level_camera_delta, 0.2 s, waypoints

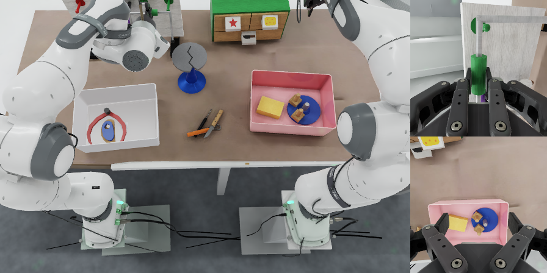R 380 754 740, 2 100 6, 99 -2 -11, 88. L -209 814 816, -3 40 91, 1 91 -40, 22. Camera 1110, -1 92 38, 100 1 0

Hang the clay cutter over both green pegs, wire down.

R500500500500500500501 L504501513507501500478
